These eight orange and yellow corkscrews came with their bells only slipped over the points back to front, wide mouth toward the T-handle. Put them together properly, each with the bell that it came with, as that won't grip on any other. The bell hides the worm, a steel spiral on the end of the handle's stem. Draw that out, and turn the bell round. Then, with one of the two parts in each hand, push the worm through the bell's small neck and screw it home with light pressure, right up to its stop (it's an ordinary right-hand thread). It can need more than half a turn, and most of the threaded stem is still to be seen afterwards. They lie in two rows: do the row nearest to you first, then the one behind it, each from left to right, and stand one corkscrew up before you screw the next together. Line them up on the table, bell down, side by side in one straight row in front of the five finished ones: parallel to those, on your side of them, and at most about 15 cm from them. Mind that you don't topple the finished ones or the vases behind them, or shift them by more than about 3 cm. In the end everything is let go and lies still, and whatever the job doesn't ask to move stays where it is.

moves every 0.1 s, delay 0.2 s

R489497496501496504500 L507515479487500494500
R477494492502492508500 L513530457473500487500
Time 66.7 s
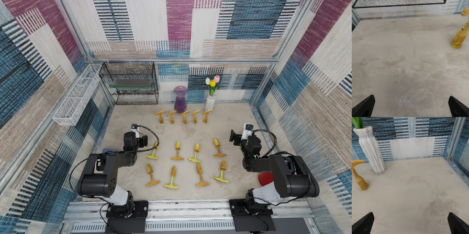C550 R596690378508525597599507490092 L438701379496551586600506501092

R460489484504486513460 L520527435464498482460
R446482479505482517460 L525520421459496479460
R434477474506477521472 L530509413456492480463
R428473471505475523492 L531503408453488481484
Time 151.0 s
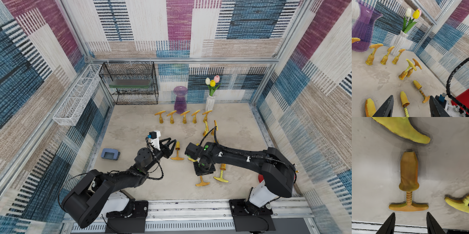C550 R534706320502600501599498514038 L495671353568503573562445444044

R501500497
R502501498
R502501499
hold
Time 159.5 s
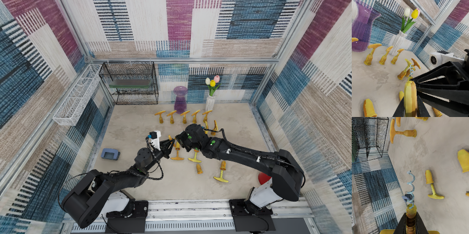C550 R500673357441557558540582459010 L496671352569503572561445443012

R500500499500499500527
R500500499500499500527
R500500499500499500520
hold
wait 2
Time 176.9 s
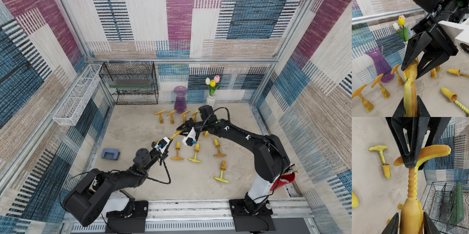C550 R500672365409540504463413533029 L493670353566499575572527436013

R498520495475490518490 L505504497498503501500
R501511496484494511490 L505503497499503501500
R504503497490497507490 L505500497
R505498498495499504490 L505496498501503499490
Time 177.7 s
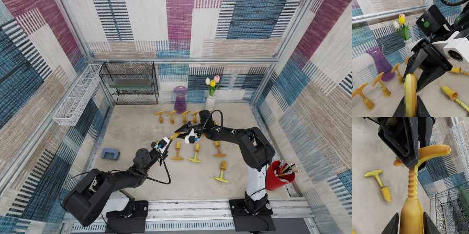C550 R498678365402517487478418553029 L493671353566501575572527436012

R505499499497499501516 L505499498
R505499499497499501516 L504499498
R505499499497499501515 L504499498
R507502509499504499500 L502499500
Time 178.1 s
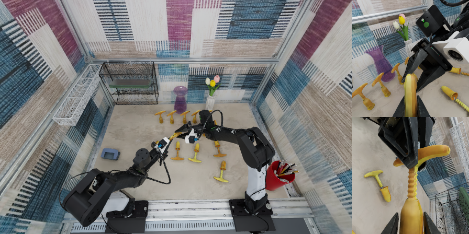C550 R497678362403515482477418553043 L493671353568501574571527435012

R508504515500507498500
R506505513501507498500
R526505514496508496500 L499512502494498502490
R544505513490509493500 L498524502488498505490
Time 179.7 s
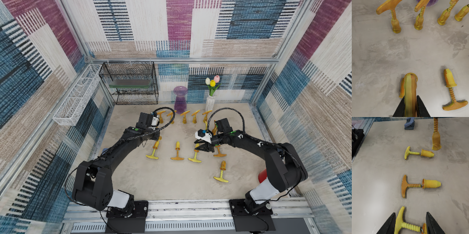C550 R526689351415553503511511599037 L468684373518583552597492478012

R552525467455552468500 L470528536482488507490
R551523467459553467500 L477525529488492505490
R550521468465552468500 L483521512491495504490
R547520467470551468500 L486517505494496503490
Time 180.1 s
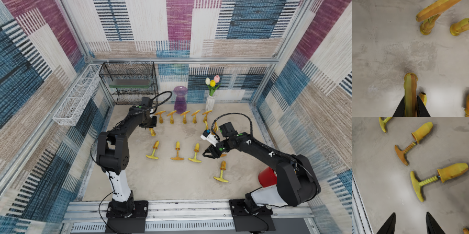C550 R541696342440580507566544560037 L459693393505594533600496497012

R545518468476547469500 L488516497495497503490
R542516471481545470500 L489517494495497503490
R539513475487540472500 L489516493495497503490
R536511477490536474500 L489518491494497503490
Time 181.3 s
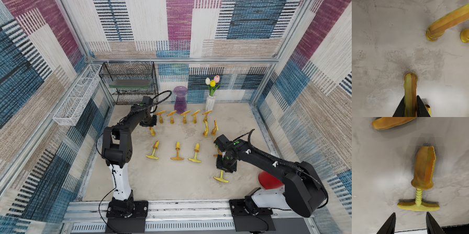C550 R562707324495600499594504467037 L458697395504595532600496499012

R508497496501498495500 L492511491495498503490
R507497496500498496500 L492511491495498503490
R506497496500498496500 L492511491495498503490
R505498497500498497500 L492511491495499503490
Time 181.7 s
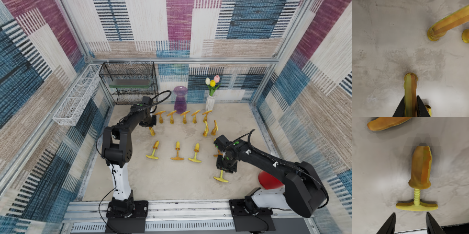C550 R563707324497600500594502466037 L458698395504595532600496500012

R502499499 L492511491495499503490
R501499500 L492510491495499503490
L492511491495499503490
L492511491495499503490
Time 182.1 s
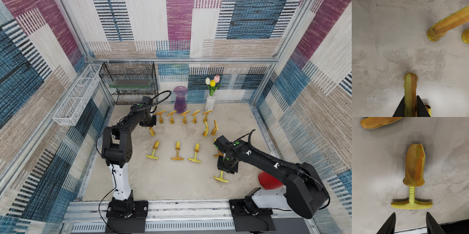C550 R564707323500600499594499467037 L458698395504595532600496500012

L492511491495499503490
R497518506502499502500 L494509493495499503527
R496537511504499503500 L497508495495499503527
R498542508503499502500 L497507495495499503521
R498537507 L499502497497499502500
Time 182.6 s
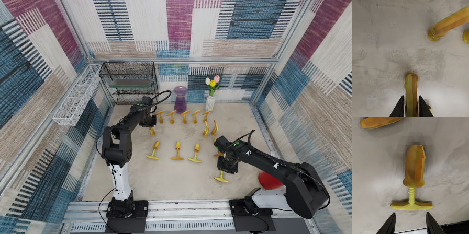C550 R564711323500600500595500468037 L457699395502595530600497500037

R497524508503500502500 L500496500
R498518506502500501500 L501493501
R499513504500500501464 L501493502
R500509503500500501464 L502493502
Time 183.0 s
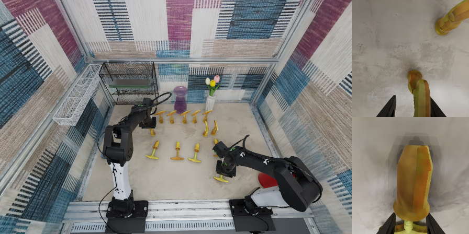C550 R565720322500600500595499469037 L456701394501596527600499501038

R501508502500501500486 L502494501
R502508501499501500491 L501498500
R502508500499501500491
R502508500499501500491
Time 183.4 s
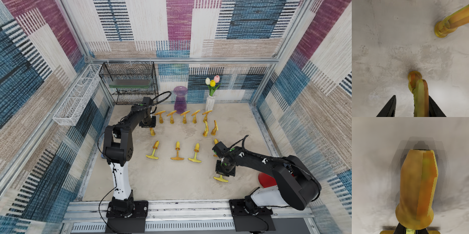C550 R564720323500600500595500469010 L456700394500596527600499502038

R502508500
R502508500
R502508500
R502508500
R502505492498503499491 L500488492498500500500
R501502484497505498491 L499478483495500501500
R499498475497505498491 L500462483499500500500
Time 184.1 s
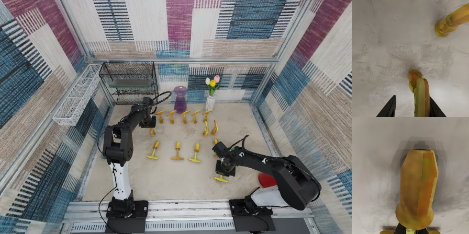C550 R564720323500600500595500469010 L456700394500596526600499502038

R496493468497505498491 L501450485503500499500
R498487465496504497491 L516442483519500492500
R502482465496503496491 L531438481534500484500
R501473478497505498491 L550439471547504473500
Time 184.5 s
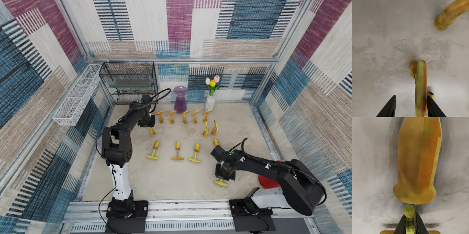C550 R562718315500600500595500470010 L456690390500596527600499503038

R497463492500506500491 L564436473557508464500
R481456518507510507491 L573432471564513455507
R467454534513511513491 L577425466568518448507
R460460545515515516491 L573429461564522447500
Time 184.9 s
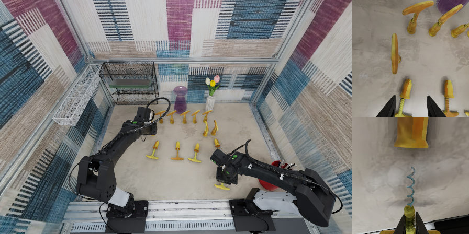C550 R560708312499600502595502468010 L469679372524574563596475492041

R456466551517517519491 L570433449562525446500
R449465560519519523491 L561463448546525456500
R443463568521521526491 L554489448533524465500
R438457575522522530491 L539489457525519474500
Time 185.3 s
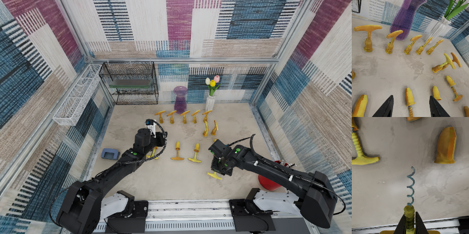C550 R548697324484597518589522459010 L485675363553534578581451466044

R434453580523522533491 L525483469519513481500
R436451579522521535491 L513466483518508485500
R438450578522520535491 L506457495517504488500
R443452571520517534491 L504469495512503492500
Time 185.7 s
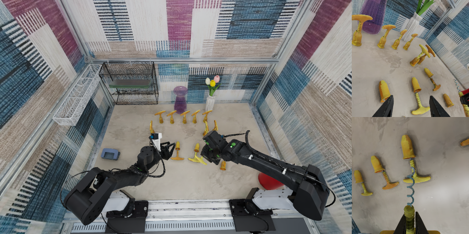C550 R532687343467586540572550451010 L494680354567516573567444451044

R446453567518516532491 L503480494508503495500
R449458553515511528491 L503485494506503496500
R450462541513508525491 L502488494505503497500
R458471524510503519491 L501493495504502498500
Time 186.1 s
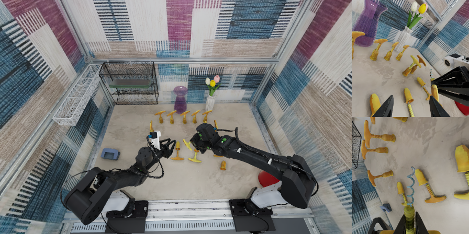C550 R517680360455570556550572451010 L495674354568507573563444446044

R463477511508500514491 L501497497
R473481506506499510491 L500500498
R480482506505500509491 L500501500
R486484509505501508491 L500503500
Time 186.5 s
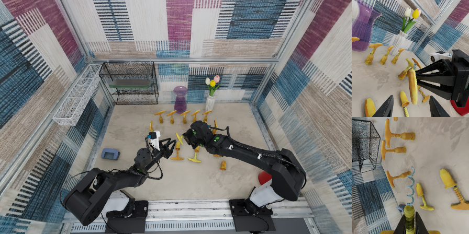C550 R508677362449562559543578455010 L495671353570502572560445443044

R489485510504501507491 L500503501
R490486510504501506491 L500503501
R490487510504501506491 L499503501
R490487510504501506491 L499503501
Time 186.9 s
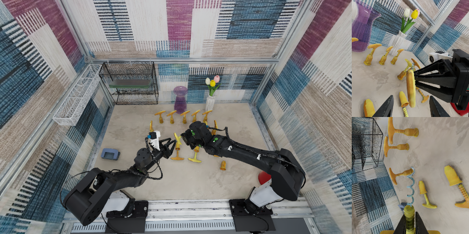C550 R507676362448561560542579455010 L495671352570502572560445443044

R490487510504501506491 L500503501
R491488509503501506491 L500503501
R494490506503501504491 L499503501
R497494504 L499502500
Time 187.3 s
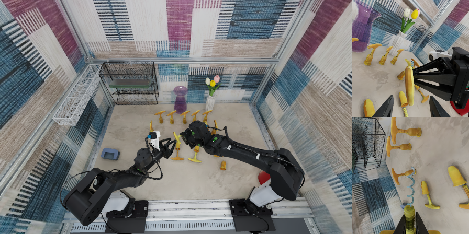C550 R505675364446558561539581457010 L495672352570502572560445443044

R499498502
hold
hold
hold
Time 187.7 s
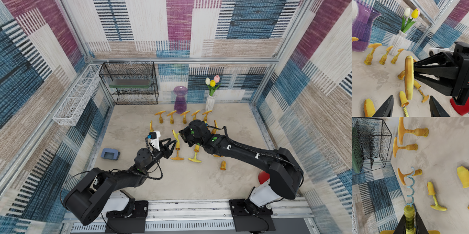C550 R504673365445556563537583458010 L495672352570502572561445443044

hold
hold
hold
hold
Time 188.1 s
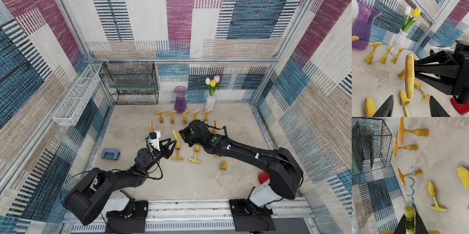C550 R505673365445556563537583458010 L495672352570503572561445443044

hold
R497501495499498500491
R493501491499497500491
R487501484499495500491
R483501478499493500491
R484501479499494500491
R487501483499495500491
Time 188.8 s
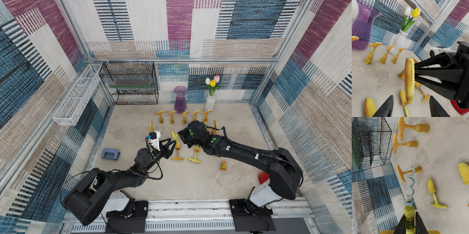C550 R501673361443556560538583460010 L495672352570503572561445443044

R493501490499497500491 L500500500500500500460
R497501495 L501500500500500500460
R499501498 L501500500500501500477
R500501498 L501499500500501500489
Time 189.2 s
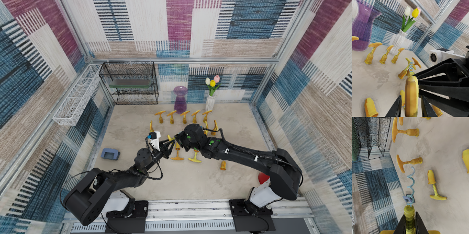C550 R498673358440555558540583461010 L495672352569503572561445443012

R500501498 L501499500500501500489
R500501498 L502499500500501500489
R500501498500499499527
R500501498500499500527
R500501498500499500520
hold
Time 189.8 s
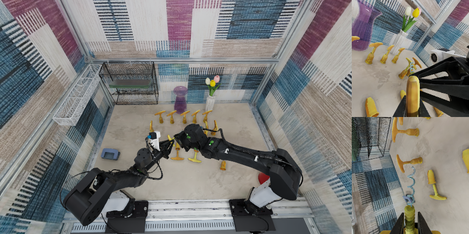C550 R498673358440556558540583461035 L495673352570503572561445443012

L500497501
L500497501
R516498488499500496500 L500497501
R533494478499500492500 L500497501
R546501474500500486500 L500497501
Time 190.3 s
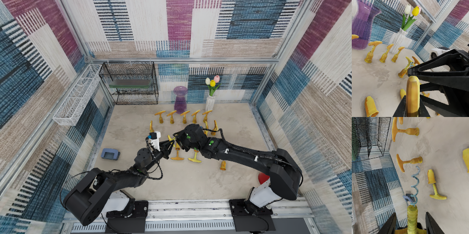C550 R498673357440556557540583461036 L495673352570504571561445443012

R552508477502501481500 L500497501
R559527481502501473519 L500498500
R566544481500500465519
R576550479499499460510 L500499500496500495490
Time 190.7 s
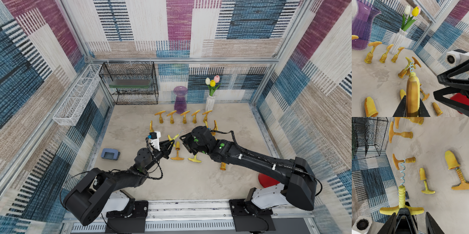C550 R510671349447562558549578462045 L495672352570503571561445443012

R582549478499498458500 L500499500492500491490
R587548478499496458500 L500499500478500476490
R588548478498494457500 L500499500465500462490
R587546480496494458500 L499499500453499449490
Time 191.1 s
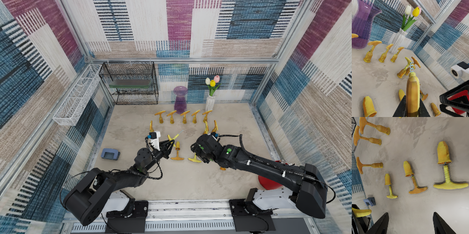C550 R527683342466577554572559462054 L495672352570503571558440445012

R583543481495493460500 L499499500445499441490
R575538483494493464500 L499499500442499437490
R568534484494494468500 L498499501441499436490
R555526487495496475500 L498500501453499449490
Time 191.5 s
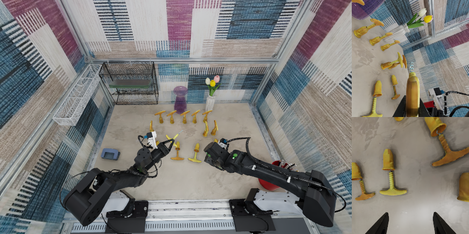C550 R552698335496588547591523466054 L495672352570503571517402487012

R545521489496497480500 L498500501465499462490
R531511493498499487500 L499500501478499476490
R522505496499500491500 L498500501487499486490
R516502498500500493500 L498500501493499492490
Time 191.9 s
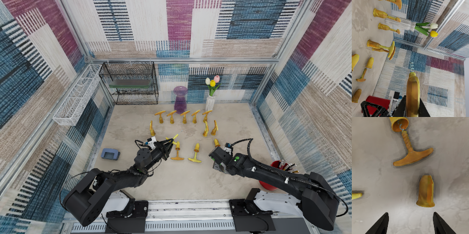C550 R563706331510590542595505469054 L495672352570503571477406526012

R515502499500501494500 L498500501496500495490
R515502498500501494500 L499500501497500497490
R515502498500502494500 L499500501498499497490
R512502498500501495500
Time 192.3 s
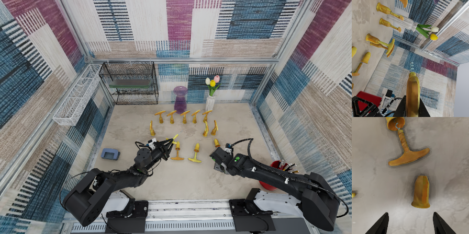C550 R564706331511590543595503470054 L495672353570503571472409531012

R508501499500501497500
R504500499
hold
hold
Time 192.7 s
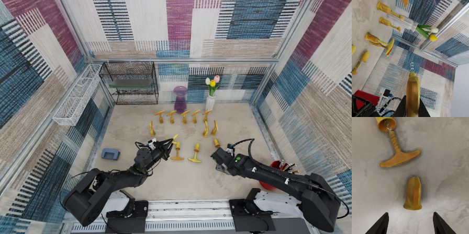C550 R567706331515589543595499469054 L495672353570502571470410532012

hold
L499502500
hold
hold
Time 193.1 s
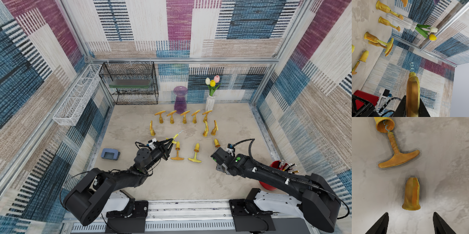C550 R567706331515589543595499469054 L495672353570502571470410531012

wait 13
R499514513502502502500
R498528526504504504500
R502536524502504503500
R502534518501502502500
R498521512501499502500
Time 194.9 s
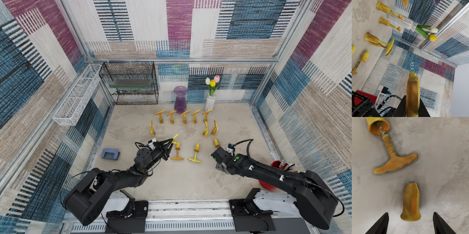C550 R570713334518589541593498463054 L495672353570502571470410532012

R498515508501499501500
R498510505500498501460
R499508502500498500460
R499505502500498500465
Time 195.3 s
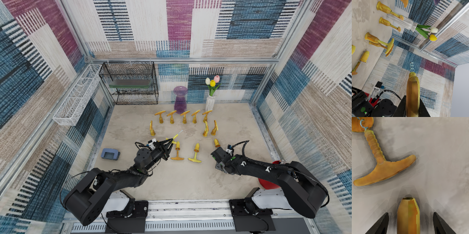C550 R570719336518589541592499462036 L495672353570502571470410531012

R499505501499498500473
R500505500499498500473
R500505500499498500473
R500505499
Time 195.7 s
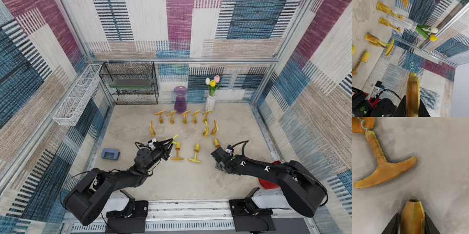C550 R570719336518589542593499462029 L495672353570502571470410531012

R501505498
R501505498
R501505498
R505495490494498497490
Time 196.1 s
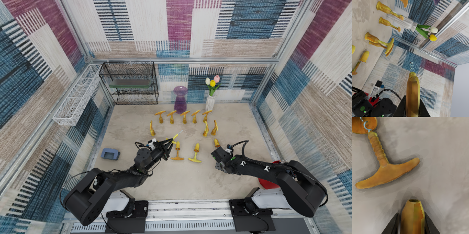C550 R570719337517589542593500463029 L495672353570502571470410531012

R509486483490495494490
R498468492491488497490
R484451507495481502490
R474453517497472504490
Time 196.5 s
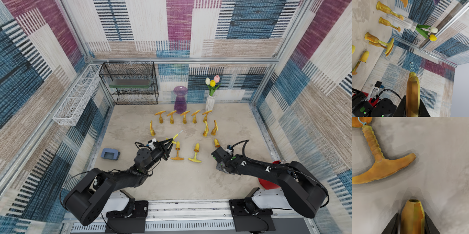C550 R571716334519591537594494467029 L495672353570502571470410531012

R473466516495465503490
R472479513494457501490
R468482515494451501490
R461478520499443503490
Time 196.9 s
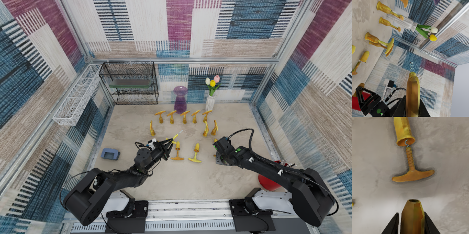C550 R564704341503592539600499494029 L495672353570502571470410531012

R456474524503438505490
R453470528510433507490
R449467531516430508490
R446464533523428509490
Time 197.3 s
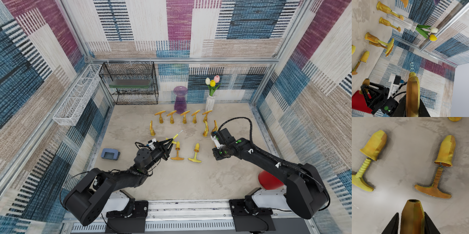C550 R556700347485593533593501538029 L495672353570502571470410531012

R445462534529428511490
R446460534535429511490
R447460534540431512490
R449460533543435512490
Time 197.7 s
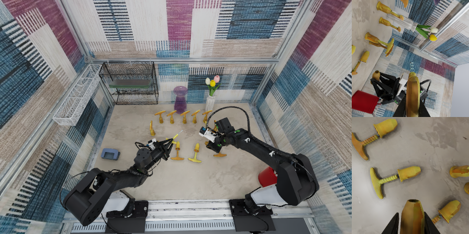C550 R541692359455584529544493590029 L495672353570502571470410531012

R451460531546439513490
R454461529546445513490
R457462526546449513490
R461464524543456513490
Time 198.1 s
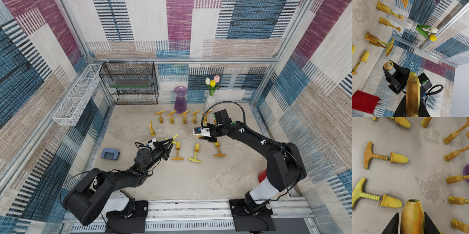C550 R529685369432569525491459591029 L495672353570502571470410531012

R466467521540462512490
R470471516535470511490
R472473513531475510490
R474478503521482508490
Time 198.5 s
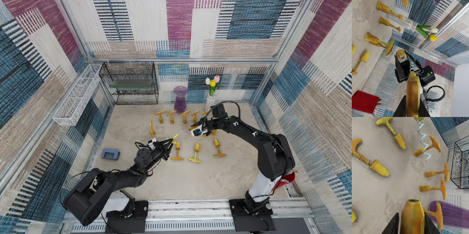C550 R520679377419556520466429561029 L495672353570502571470410531012

R474482495514488507490
R478485489508491506490
R479488485504492505490
R486491487502494504490
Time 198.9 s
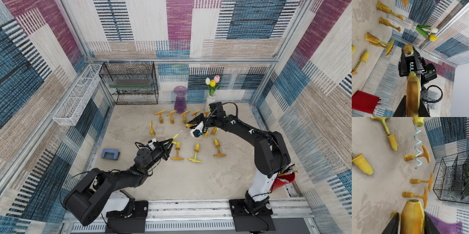C550 R515677378415549519463419545029 L495672353570502571470410531012

R491491490501495503490
R493490492501496503490
R493490492501496503490
R493489492501496503490
